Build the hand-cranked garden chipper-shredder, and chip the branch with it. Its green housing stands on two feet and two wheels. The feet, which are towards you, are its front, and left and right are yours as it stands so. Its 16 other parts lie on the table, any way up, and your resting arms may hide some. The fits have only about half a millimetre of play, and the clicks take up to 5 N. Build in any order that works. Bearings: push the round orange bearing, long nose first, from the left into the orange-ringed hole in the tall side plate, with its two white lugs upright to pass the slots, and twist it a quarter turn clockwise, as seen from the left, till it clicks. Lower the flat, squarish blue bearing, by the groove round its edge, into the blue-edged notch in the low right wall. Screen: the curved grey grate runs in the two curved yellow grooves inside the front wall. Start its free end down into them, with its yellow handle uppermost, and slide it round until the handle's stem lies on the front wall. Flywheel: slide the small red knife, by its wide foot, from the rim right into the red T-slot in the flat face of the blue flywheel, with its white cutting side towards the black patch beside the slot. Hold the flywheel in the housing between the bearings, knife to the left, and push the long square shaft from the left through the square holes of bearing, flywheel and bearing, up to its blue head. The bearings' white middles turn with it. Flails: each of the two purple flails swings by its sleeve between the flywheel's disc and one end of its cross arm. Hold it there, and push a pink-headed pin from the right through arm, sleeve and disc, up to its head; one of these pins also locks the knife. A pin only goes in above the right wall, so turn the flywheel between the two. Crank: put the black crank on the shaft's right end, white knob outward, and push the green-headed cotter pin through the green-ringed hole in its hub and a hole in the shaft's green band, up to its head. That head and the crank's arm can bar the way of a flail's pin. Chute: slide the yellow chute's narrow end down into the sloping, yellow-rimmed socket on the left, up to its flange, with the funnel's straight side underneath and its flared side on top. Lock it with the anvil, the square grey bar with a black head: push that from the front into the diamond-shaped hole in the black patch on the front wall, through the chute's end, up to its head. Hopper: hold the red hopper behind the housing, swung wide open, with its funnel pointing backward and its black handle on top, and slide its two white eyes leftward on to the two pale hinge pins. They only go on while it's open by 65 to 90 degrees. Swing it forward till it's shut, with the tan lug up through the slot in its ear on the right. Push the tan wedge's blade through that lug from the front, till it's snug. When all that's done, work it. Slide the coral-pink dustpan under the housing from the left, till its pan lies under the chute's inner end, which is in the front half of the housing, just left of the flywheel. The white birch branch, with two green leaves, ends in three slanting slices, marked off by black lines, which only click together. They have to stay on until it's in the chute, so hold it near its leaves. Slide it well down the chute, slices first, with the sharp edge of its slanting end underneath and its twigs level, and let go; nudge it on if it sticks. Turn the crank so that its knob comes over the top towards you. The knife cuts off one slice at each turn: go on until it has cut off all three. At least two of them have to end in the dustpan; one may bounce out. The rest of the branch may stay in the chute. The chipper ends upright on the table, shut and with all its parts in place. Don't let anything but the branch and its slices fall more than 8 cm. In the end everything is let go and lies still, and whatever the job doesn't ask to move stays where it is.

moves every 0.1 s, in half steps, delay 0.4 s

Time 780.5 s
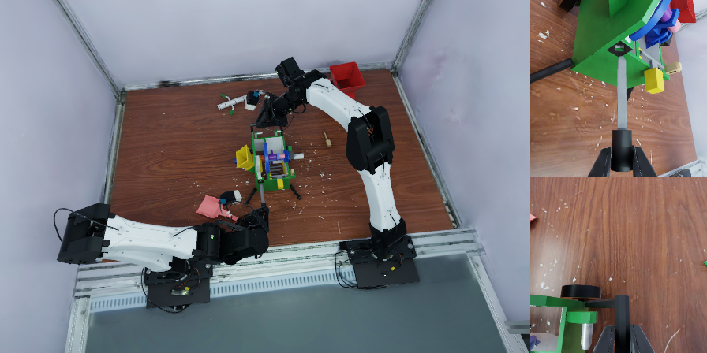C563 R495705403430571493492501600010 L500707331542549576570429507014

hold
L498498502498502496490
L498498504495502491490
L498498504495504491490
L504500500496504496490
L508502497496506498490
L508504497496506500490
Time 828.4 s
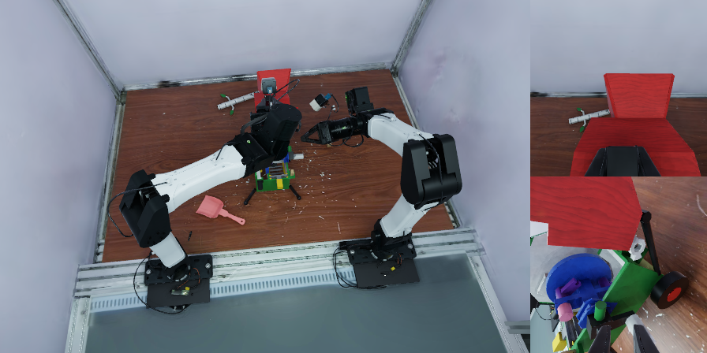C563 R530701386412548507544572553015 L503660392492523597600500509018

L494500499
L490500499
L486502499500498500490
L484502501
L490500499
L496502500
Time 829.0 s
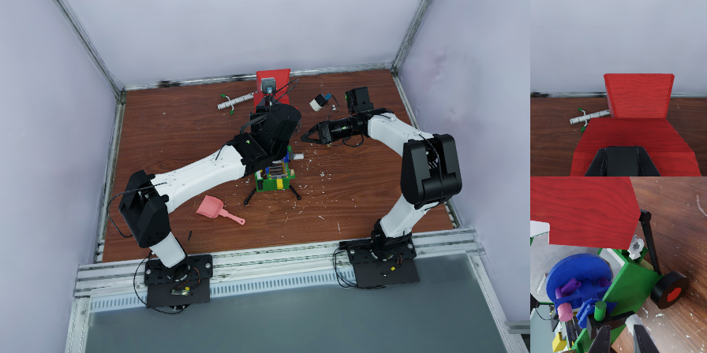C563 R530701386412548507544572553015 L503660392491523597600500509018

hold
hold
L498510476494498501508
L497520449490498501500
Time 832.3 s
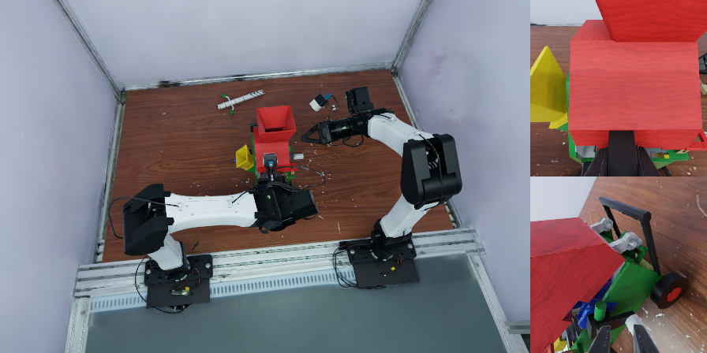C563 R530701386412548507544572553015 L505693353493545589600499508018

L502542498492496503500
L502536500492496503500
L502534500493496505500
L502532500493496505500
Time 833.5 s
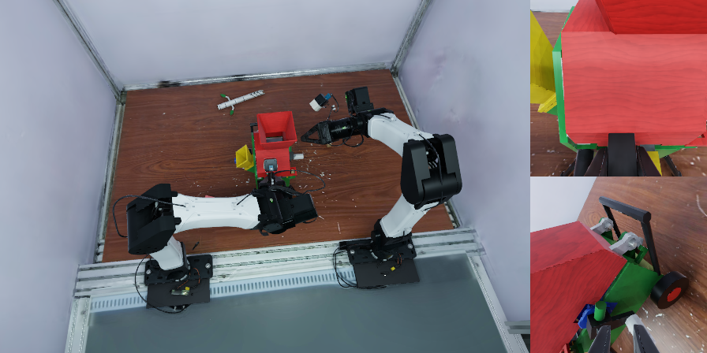C563 R530701386412548507544572553015 L505699352493549587600499508018

L500516502
L500512504
L500510504
L498510504
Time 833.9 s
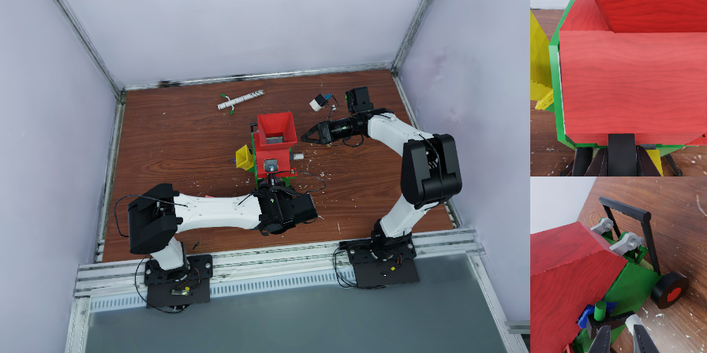C563 R530701386412548507544572553015 L505701352493550586600500508018

L500508504
L500508504
L498506504
L498506504
L498504504
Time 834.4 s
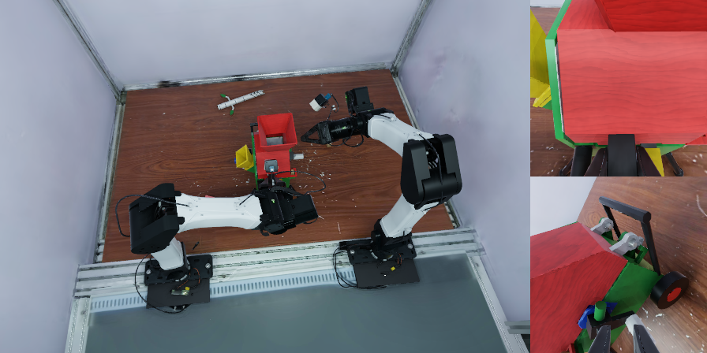C563 R530701386412548507544572553015 L505701352493550586600500508018

L498504504
L498504504
L498504504
L498504504
L498504504
L498504504
L498504504
L498502504
L498502504502498502520
L498502504502498502520
L498502500502500504512
L499500494499502506500
L498500496
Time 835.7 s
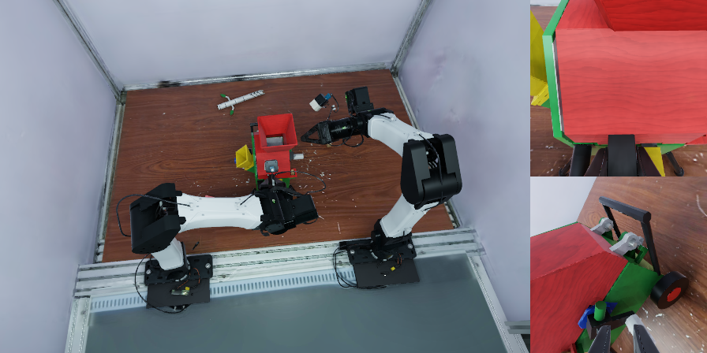C563 R530701386412548507544572553015 L505702352493551586600499509026

L498500496
L496498496
L498496496
L498496498
L498496498
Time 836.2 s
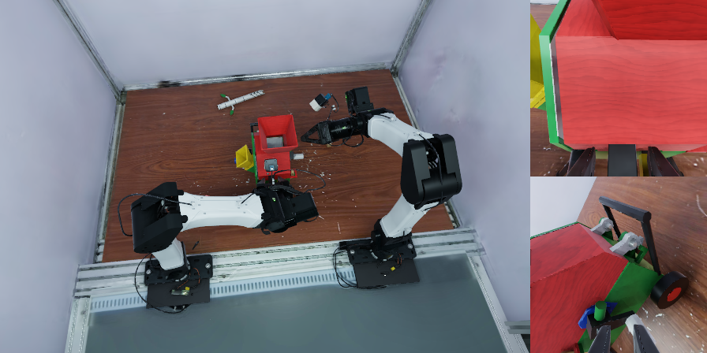C563 R530701386412548507544572553015 L505703353492551586600499510037

L500496498
L500496498
L502496498
L502496500
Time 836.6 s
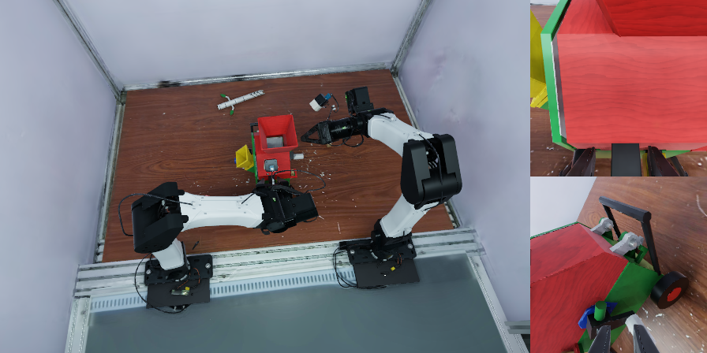C563 R530701386412548507544572553015 L504703353491551586600501510037

L502496500
L502496500
hold
hold
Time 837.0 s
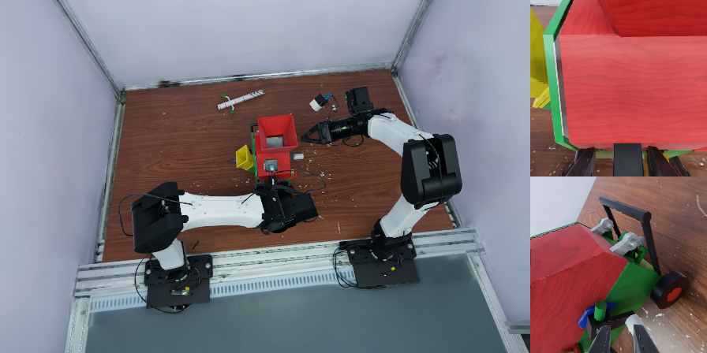C563 R530701386412548507544572553015 L504702353491551586600502510037

hold
R512510503505508492500 L504488480
R524518506509516487500 L507478463
R540530504518526480505 L505470448502506496500
R552534499524532474505 L495472447503508494500
R562532502531536473505 L472474453505512484500
R569530510533540471500 L456472456510516475500
R571532514533542471505 L430478470513516467500
R573532515533542469500 L425482481516516461500
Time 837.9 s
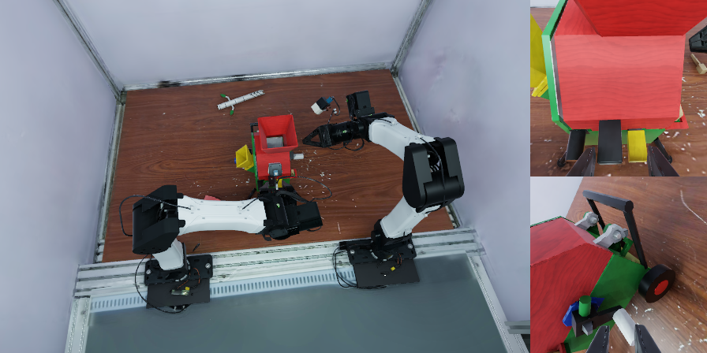C563 R534706384418555515554566553019 L508698345497550586600499504037

R555518517528532478500 L448490495513510469500
R555518517528532476500 L454490500513508469500
R557520517530534477500 L452492500515508467500
R545518512524528480500 L456500498512506477500
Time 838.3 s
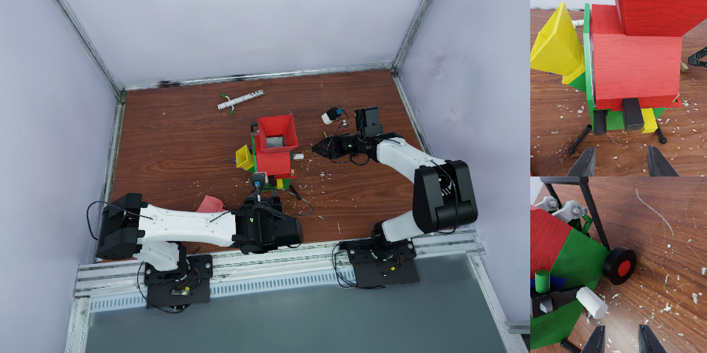C563 R543712382431563536571549550024 L497694339512545588599485495037

R547518516526532480506 L466492497510506479500
R548518524530534477506 L480490494510506481500
R548528528535538473506 L484506495505506490500
R547528538537542471500 L492508497503504494500
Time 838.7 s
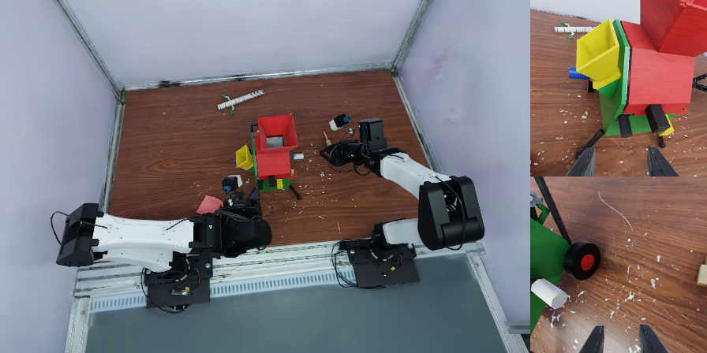C563 R550717382445566550582535544024 L487693339522537590595469489037

R535520553538540475505 L502506500
R529512557534536479500 L504510500
R523502554532532485500 L502514500
R520490546529528491500 L502514500
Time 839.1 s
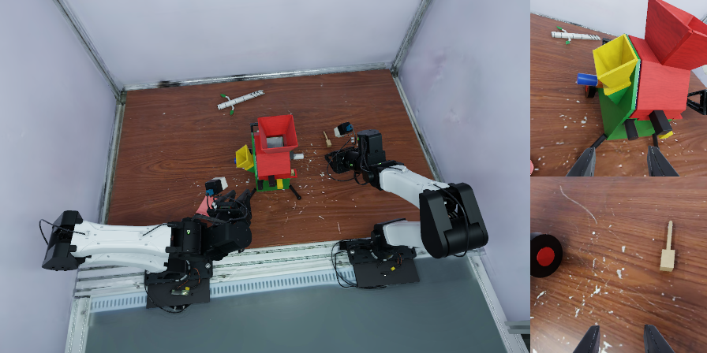C563 R555723383459567562590521537031 L484690338527531591592462486037

R515488537524522496500 L502512500
R513490529520516498500 L502508500
R510494525516512499500 L502504500
R506496523512510501500
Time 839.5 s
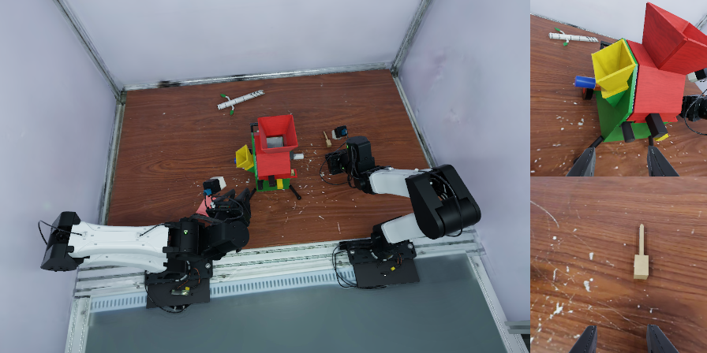C563 R558729390477564574596505526035 L484690338528530591591461485037

R502498522512508501500
R500494522512508501500
R498488520512506503500
R498480518512506503500
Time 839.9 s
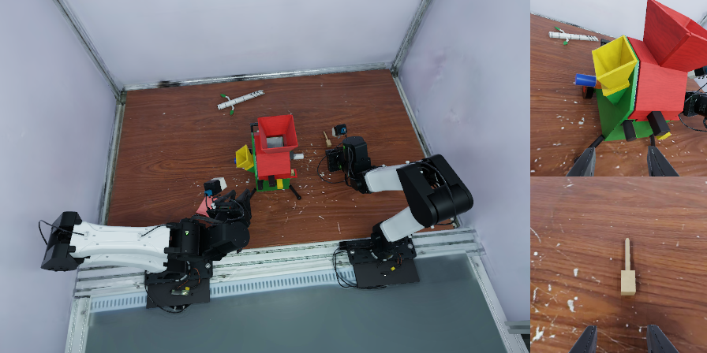C563 R559730394482561577598501522035 L485691338528530591591461485037

R501476516512506503500
R501480514512506503500
R501482512510506503500
R501482510510504503500
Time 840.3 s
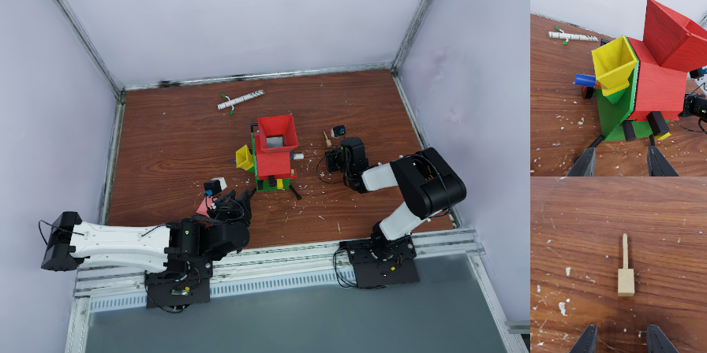C563 R559732395483561577598500521035 L485691338528530591591461485037

R501486508508504503500
R502492504506504503500
R500496502
hold
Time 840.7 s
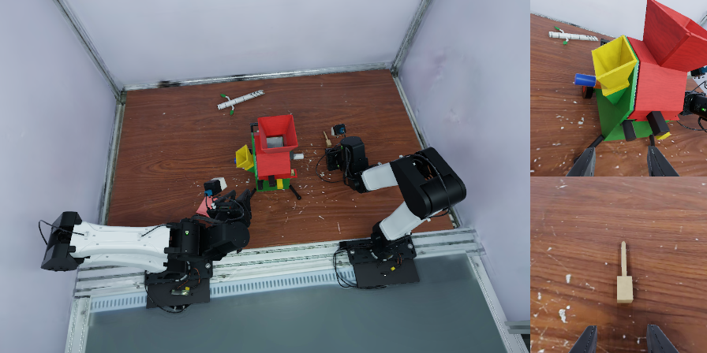C563 R559731396484559579598500520035 L485691338528530591591461485037

R502504496
R503506494
R503506494
R503508494
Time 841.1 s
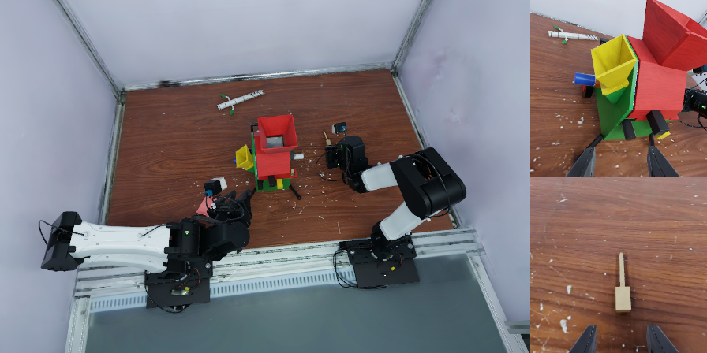C563 R559729397484556581598501518035 L485691338528531591591461485037

R503508494
R502506496
hold
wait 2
R501512514498496500500
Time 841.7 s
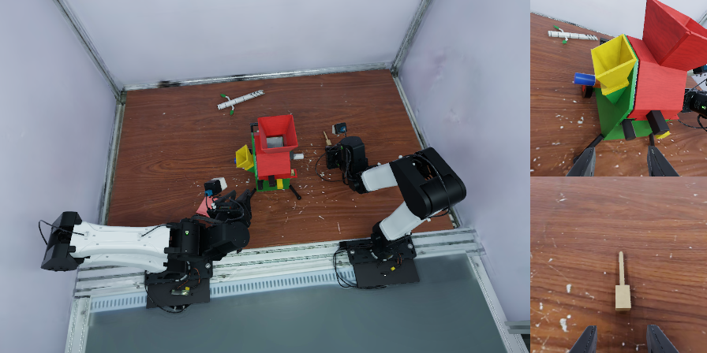C563 R559729397485556581598501518035 L485691338528531591591461485037

R502520524
R497518530498494500500
R492502539504494502500
R486488543510494503500
R486488539510494503500
R489490529508494501500
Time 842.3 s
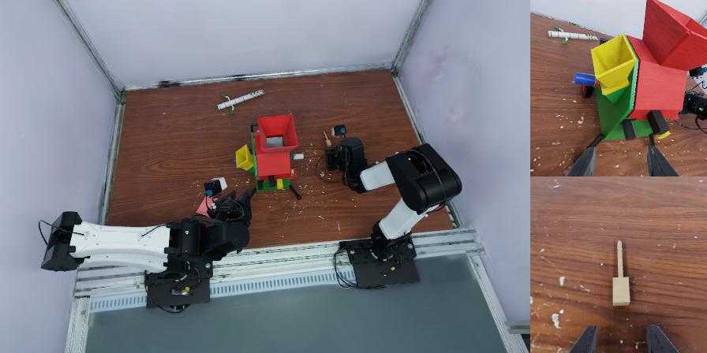C563 R560734397485560579598501518035 L485691338528531591591461485037

R491490527506494501500
R491494527506494501500
R491498527504496500500
R492500525
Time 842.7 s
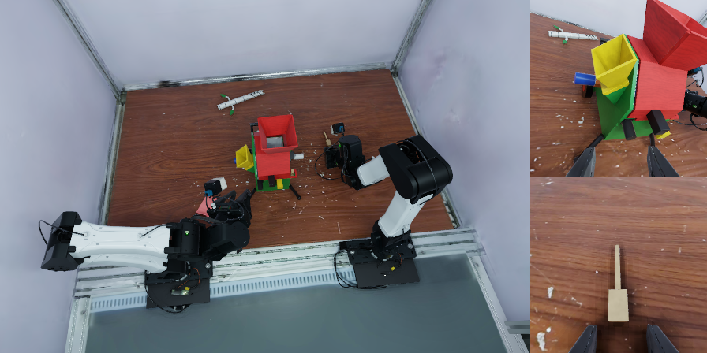C563 R559736401484559579598501519035 L485691338528531591591461485037

R494500518
R497500512
R499500508
R499500508
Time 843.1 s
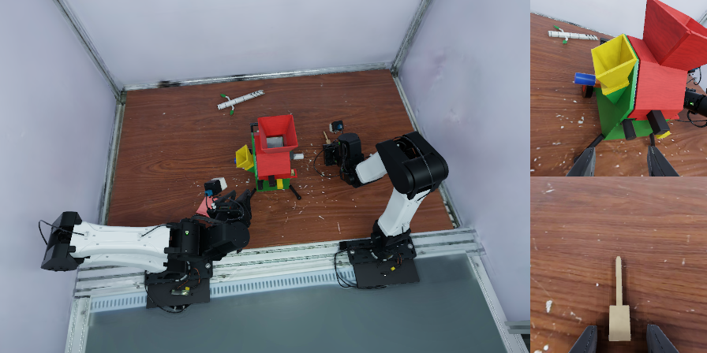C563 R558736403484558580598501519035 L485691338528531591591461485037

R497500506
hold
hold
R500500500500498500465
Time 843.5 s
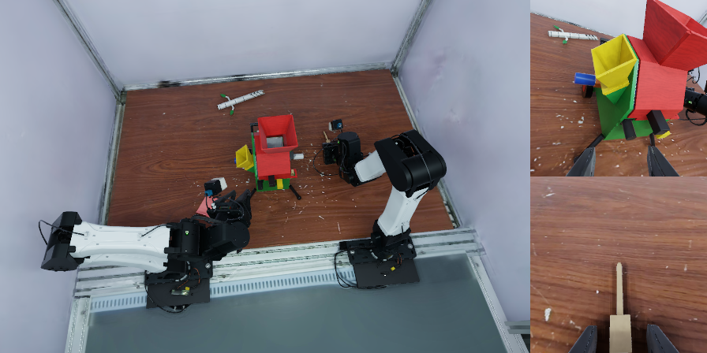C563 R558736405483557580598501519035 L485691338528531591591461485037

R500500500500500500465
R502502500500500500485
R502500500500500500488
R500500500500500500488
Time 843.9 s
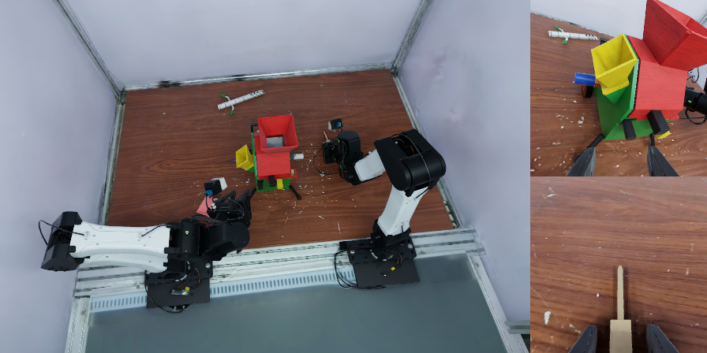C563 R558736405482557580598501521015 L485691338528531591591461485037

R502500500500500500488
hold
hold
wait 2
R500476498 L505484516492500501500
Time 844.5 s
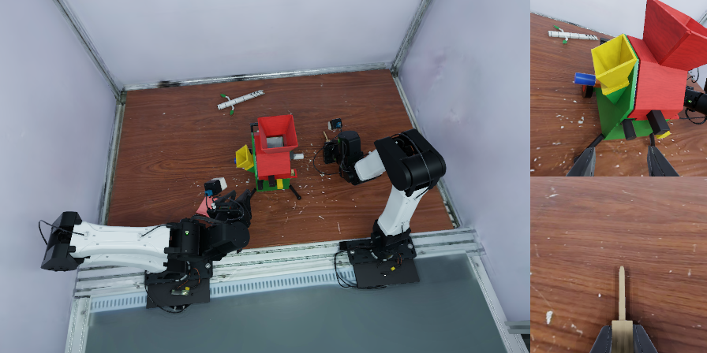C563 R557736405482557580598501521013 L485691338528531591591461485037

R500452498 L511468533482500502500
R493416483500502500490 L519432554470500503496
R486384475 L533404559462506503500
R477378448502506500490 L537400556457512504494
R471392421498508500490 L536412547455516508500
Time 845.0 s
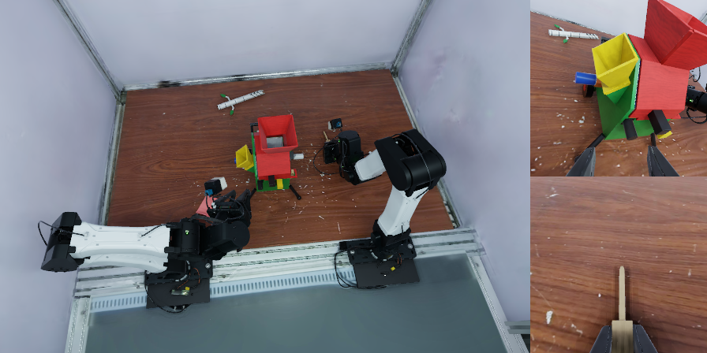C563 R558735405482559579598501522013 L484691340526534590592462488037

R474430405492510499490 L529444533457518510495
R486458408488512497490 L522458524461516509500
R494470415488516497490 L516468518463514509500
R501482442490514497490 L511482507473512508500
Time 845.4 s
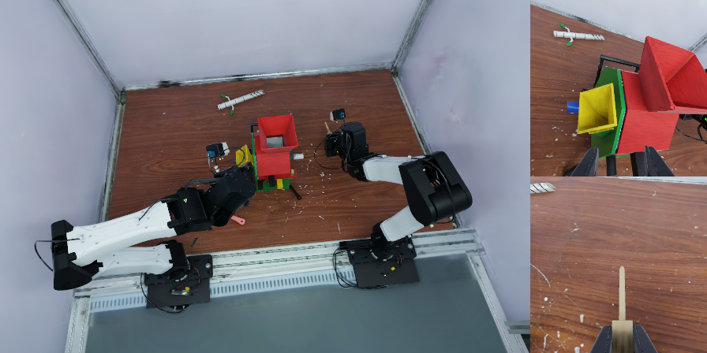C563 R553714400480553582597501523013 L489673353522550584592460499031

R499474444496516500490 L513486511475510506500
R496470437500516502490 L512490517473510506500
R485462424502514502490 L517480534472506503500
R493462445504514504490 L514482523480506500500
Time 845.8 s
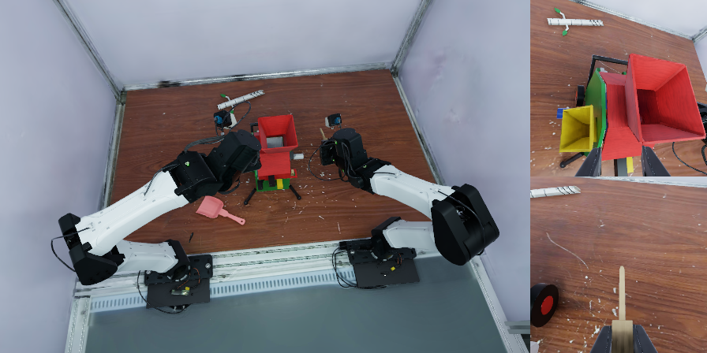C563 R548708386480557580597501523013 L492666359523564573593463503028

R499466448504516502490 L515502515480508500495
R497472442502518502490 L513516515478508502495
R489470425502516502490 L518518528478506502500
R499470448504516504490 L516512524484504501500
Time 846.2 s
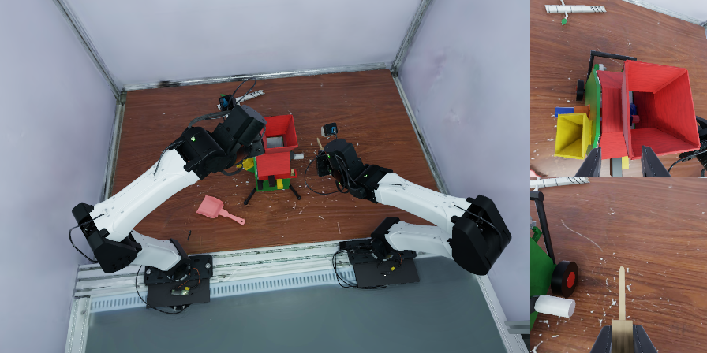C563 R544705375481558579597501523013 L494664364522573565594465507028

R505474448506520505490 L515514515490506497500
R505478442506520503490 L513512513494506495500
R494478433506516503490 L512510517498504496500
R492480433506518505490 L513510515
